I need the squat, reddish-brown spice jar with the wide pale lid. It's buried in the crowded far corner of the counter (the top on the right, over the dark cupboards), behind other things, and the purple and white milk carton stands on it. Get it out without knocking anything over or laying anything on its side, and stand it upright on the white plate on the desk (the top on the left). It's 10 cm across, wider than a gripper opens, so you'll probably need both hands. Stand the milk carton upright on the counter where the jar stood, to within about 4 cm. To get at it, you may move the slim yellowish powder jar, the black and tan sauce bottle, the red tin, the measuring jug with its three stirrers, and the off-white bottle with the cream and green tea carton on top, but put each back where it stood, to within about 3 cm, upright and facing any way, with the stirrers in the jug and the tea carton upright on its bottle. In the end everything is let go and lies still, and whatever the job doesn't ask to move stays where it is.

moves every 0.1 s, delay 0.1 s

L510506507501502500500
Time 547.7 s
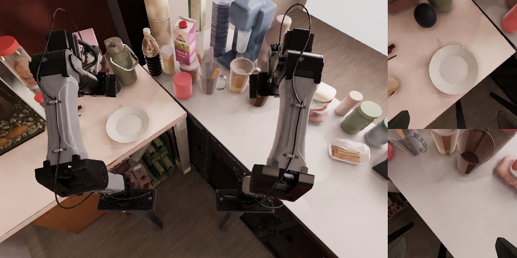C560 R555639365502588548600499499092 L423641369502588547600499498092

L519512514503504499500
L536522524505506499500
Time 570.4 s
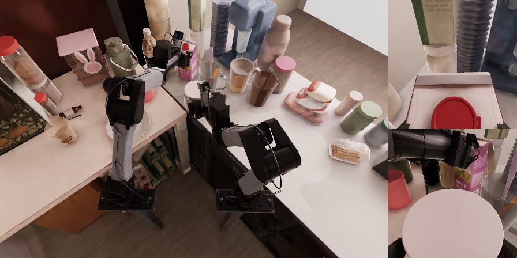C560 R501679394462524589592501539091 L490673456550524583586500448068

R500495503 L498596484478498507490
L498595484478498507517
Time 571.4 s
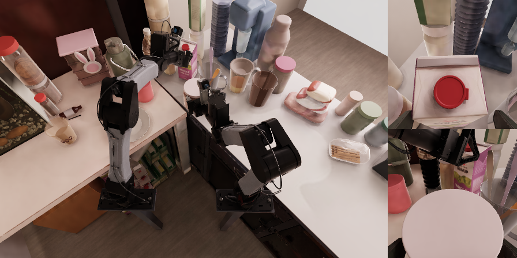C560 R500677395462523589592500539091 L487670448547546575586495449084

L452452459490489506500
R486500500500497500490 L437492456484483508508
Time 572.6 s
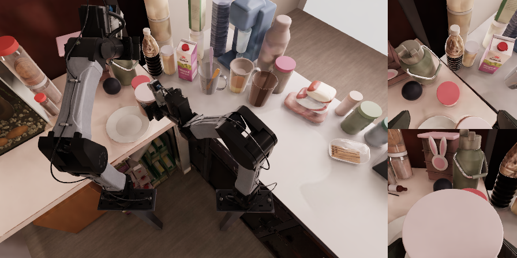C560 R451671385430523568569500572091 L441627405508561579600499490091

R440532478497487497490 L490552498483495503500
R456540484497492497490 L490551498483495502500
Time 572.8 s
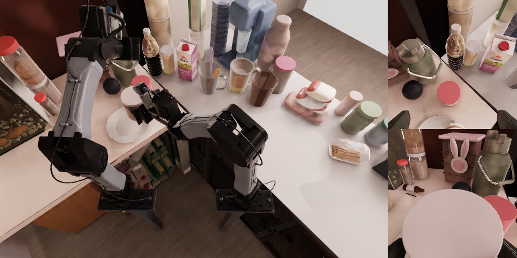C560 R440672381424523561562500578091 L440627405508561579600499491091

R468541489497496497490 L491551498483495502500
R482530494498498498490 L493543500486496502500
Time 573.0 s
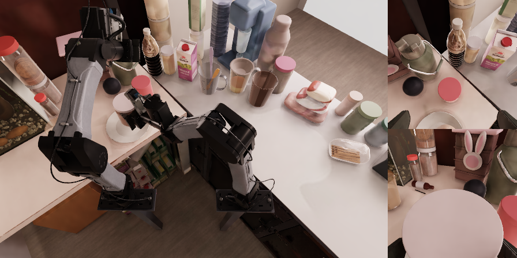C560 R433677378421525557558500581091 L440630404507564576600499492091

R491518498 L496533502490497501500
R496510501 L497522502494498501500
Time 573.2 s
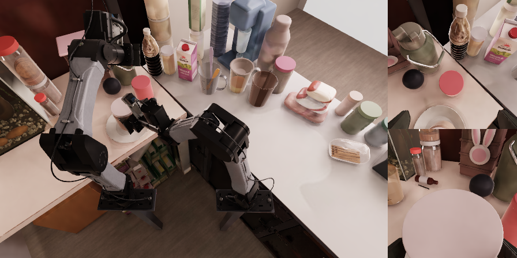C560 R430681377421527555557500582091 L439636404505569572600500494091

R496508501 L498511501497499500500
R497510500 L500503501
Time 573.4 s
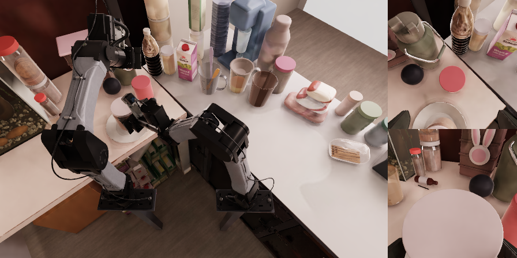C560 R430680377421526555557500582091 L438640404503572570600500495091

R497512500
R498512499
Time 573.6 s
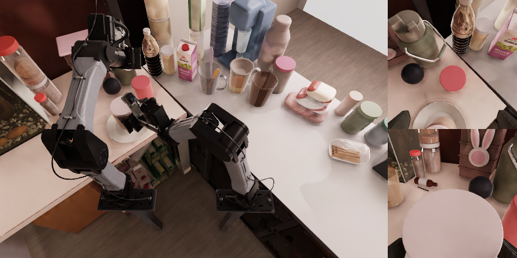C560 R430680377421525556558500582091 L438640404503572570600500496091

R498510498
R499504498
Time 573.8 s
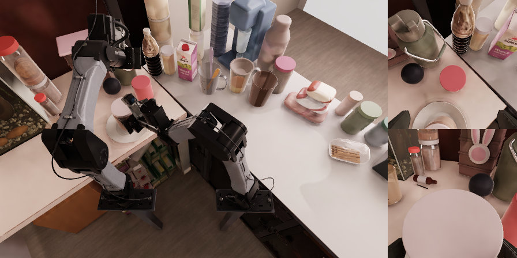C560 R430682377421526556558500582091 L438640404503572569600500496091

R499501498
hold
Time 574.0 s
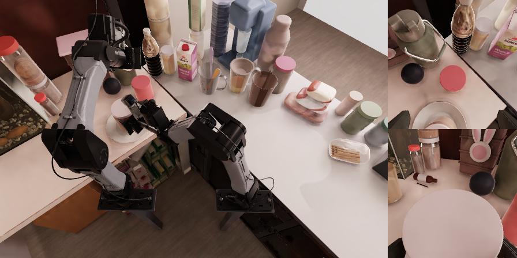C560 R429683377421527556558500582091 L438640404503572569600500496091

hold
hold
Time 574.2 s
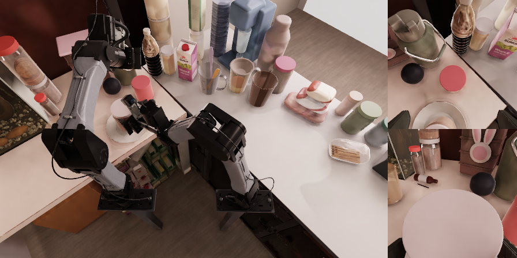C560 R429683377421526556558500582091 L438640404503572569600500496091

hold
R498506498
R494511495
R495516495
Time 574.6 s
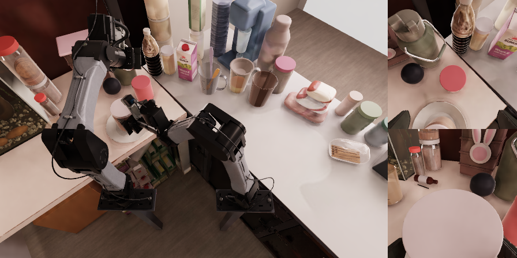C560 R429683377421526556558500582091 L438640404503572569600500496091

R497520496
R502525498498501496490
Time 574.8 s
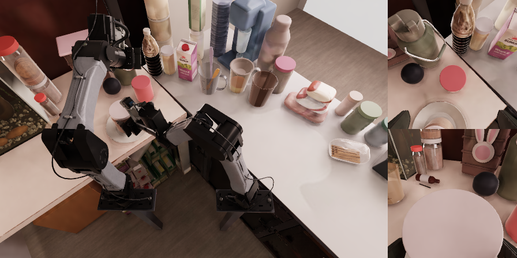C560 R427685376421525555557500582091 L438640404503572569600500496091

R506529499497501495490
R508531497496501493490
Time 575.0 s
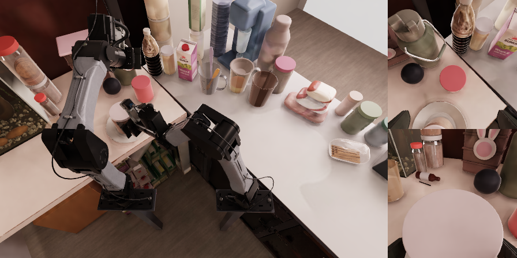C560 R427688376421526555557500582091 L438640404503572569600500496091

R509532495495500493490
R509528495495500493514
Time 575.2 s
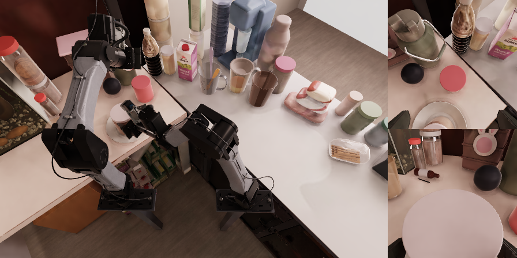C560 R427689376421527555558500582091 L438640404503572569600500496091

R510527494495500493500
R519526488495500494500
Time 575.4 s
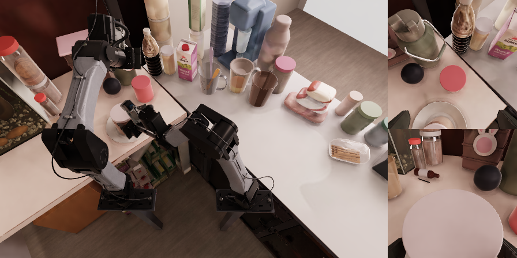C560 R427689376421527555558500582092 L438640404503572569600500496091

R528524481495500494500
R542526473494501492500
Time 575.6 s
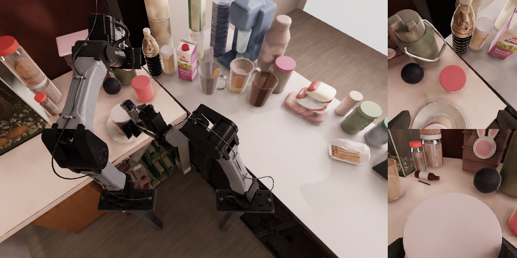C560 R428688375421525556558500582092 L438640404503572569600500496091

R549523470494502491500
R562514478492507490500
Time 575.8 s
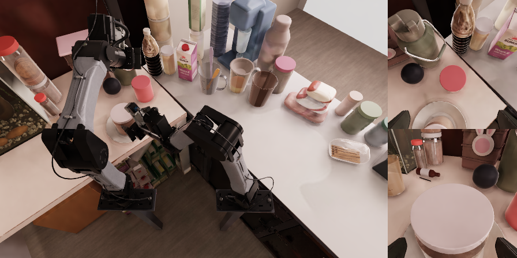C560 R433688372421526556558501582092 L438640404503572569600500496091

R574510487489512489500
R583505495488516489500
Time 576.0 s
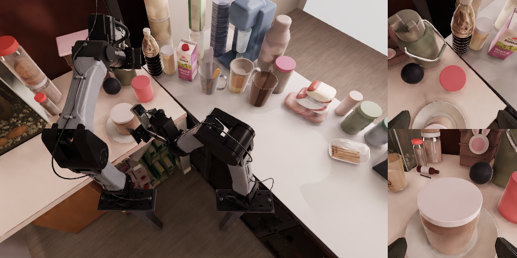C560 R438686369422527556559501581092 L438640404503572569600500496091

R588503502487519489500
R588504503487520489500 L500511500
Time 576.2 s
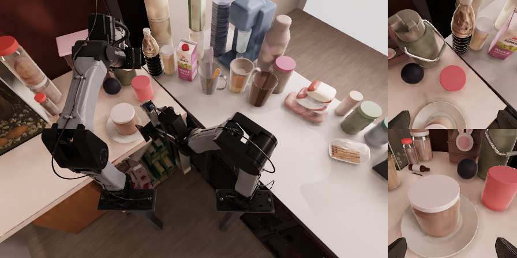C560 R449681369427531560564502577092 L438640404503572569600500496091

R587505501486519490500 L500522501
R586507501486519490500 L499542498
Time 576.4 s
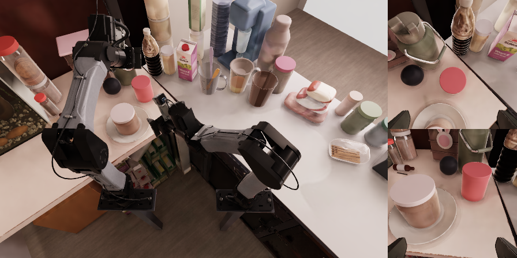C560 R465674371437537568574503567092 L438642405503571570600500496091

R584509500486519490500 L499549496
R581508500485518490500 L499551493
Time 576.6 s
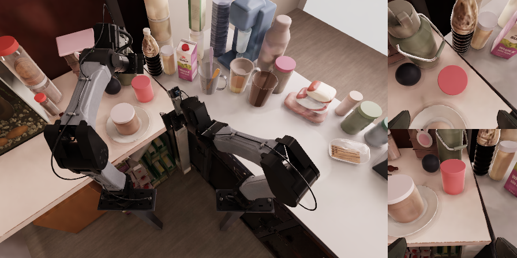C560 R478670373446542573581504559092 L438651407503572569600500496091

R579502501486518491500 L499549493
R573494503489516493500 L499548495
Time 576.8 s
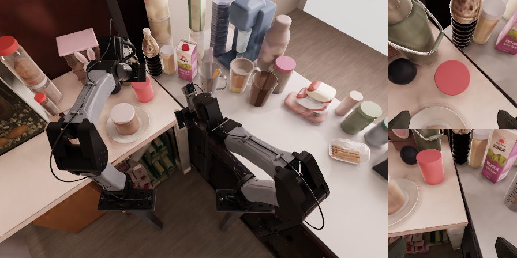C560 R493669374457550575588503548092 L438661407503572569600500496091

R568492502490514493500 L499547497
R551500499490509494500 L500541504
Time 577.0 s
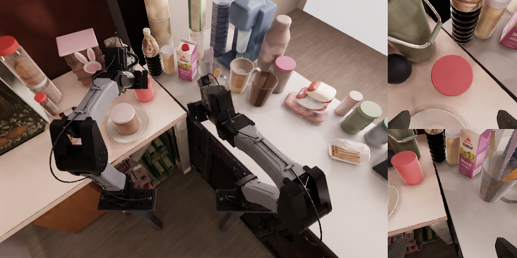C560 R503665376465552578592503539092 L438668407503572569600500496091

R537506497490505494500 L500538511
R518515494490500496500 L500534515
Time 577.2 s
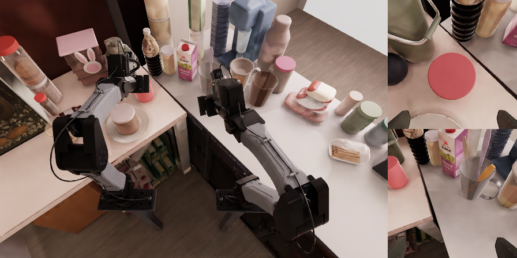C560 R514660378475554581596502529092 L438675409503570571600500496091

R508520493491498496500 L500531513497500501500
R502524492491496497500 L500519507
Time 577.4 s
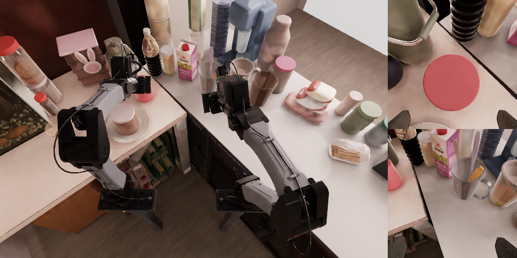C560 R517658379477554581596501527092 L438681412503571570600500496091

R502526491491497497500 L500509501
R502526491491497497500 L500503499
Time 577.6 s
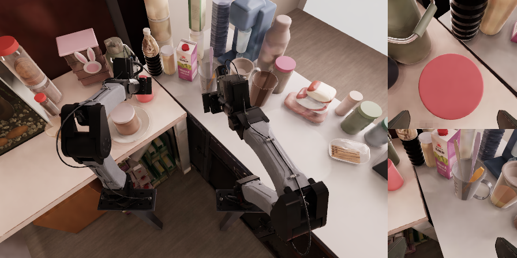C560 R517658379476554581596501528092 L438684413503572570600500496091

R502526491491498497500
R501523493492498497500
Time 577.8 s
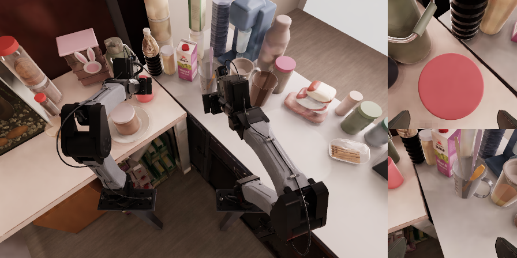C560 R517658378476555580596501528092 L438684413503572569600500496091

R501519495494499498500 L499501499
R501517496495499498500 L499502498
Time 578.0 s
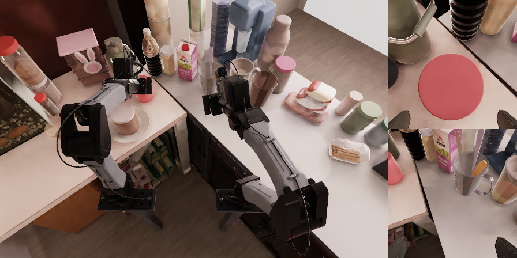C560 R517660377476557578596501529092 L438684414503572570600500496091

R501514497496500499500 L500502498
R501510498 L500502498
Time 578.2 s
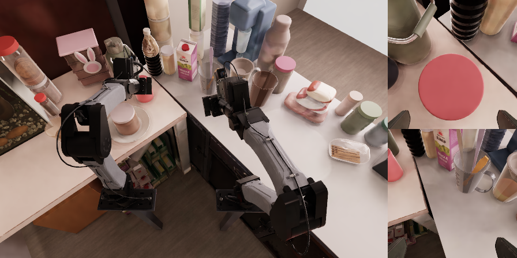C560 R518662377476559577595500530092 L438684413503572570600500496091

R501505499
R501502500
